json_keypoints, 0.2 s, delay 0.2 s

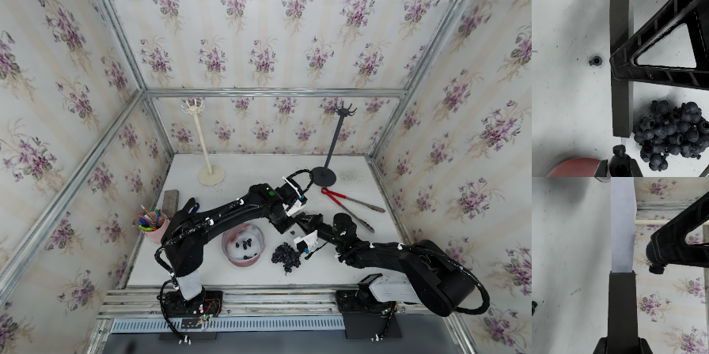R 263 -79 124, 59 77 -25, 18 18 97, 18. L 231 -16 150, 19 -25 -95, -81 -58 -1, 14. Camera -159 62 874, 65 -1 -76, -1 -100 1
{"right": {"points": [192.4, -170.9, 154.5, 260.0, -82.3, 106.1, 266.7, -75.6, 142.5]}, "left": {"points": [208.0, 14.7, 263.4, 216.9, -25.5, 149.4, 244.2, -6.0, 149.6]}}

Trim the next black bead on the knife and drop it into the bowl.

{"right": {"points": [192.4, -170.2, 155.7, 260.8, -81.1, 110.4, 266.3, -75.3, 141.5]}, "left": {"points": [196.2, 32.6, 252.4, 205.6, -5.9, 138.1, 230.1, 11.3, 138.3]}}
